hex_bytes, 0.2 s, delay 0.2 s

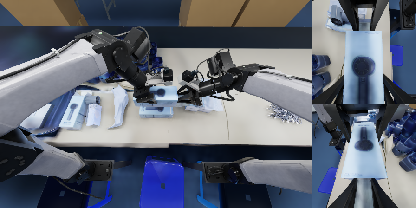R 93 385 236, -84 54 1, 4 4 100, 32. L -9 365 236, 50 87 0, 0 0 -100, 70. Camera 555, 0 89 46, 100 1 0

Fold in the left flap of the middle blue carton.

7FC8068027F78027F6A757FB815801800800800443
